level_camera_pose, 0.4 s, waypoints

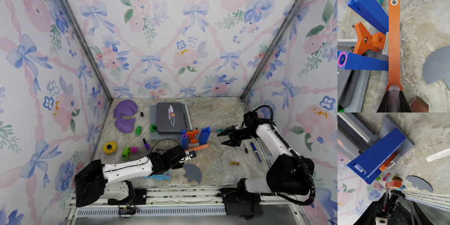R 303 728 380, -69 71 13, 47 57 -67, 49. L 69 768 305, 48 70 53, 28 45 -85, 13. Camera 900, 0 78 62, 100 0 0
R576682345431571513547557433049 L517692326548570553528545415013

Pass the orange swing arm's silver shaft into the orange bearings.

R570680339423563507529546416050 L520687327554564554528547416000
